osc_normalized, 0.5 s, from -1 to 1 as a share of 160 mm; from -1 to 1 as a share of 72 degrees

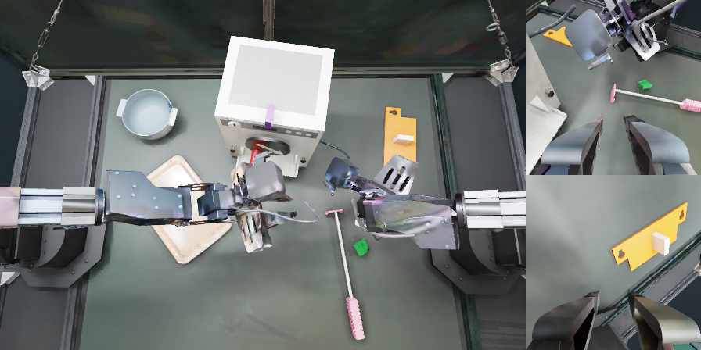R 108 -259 88, 33 -46 -82, 78 -36 51, 29. L 60 -41 139, 6 -77 -63, -96 -23 18, 21. Camera -5 0 703, 22 2 -98, 1 -100 -1

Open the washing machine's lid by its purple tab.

[-0.636, 0.181, -0.021, 0.204, -0.321, -0.040, -0.11, 0.154, 0.175, 0.392, 0.127, -0.053, 0.250, 0.04]
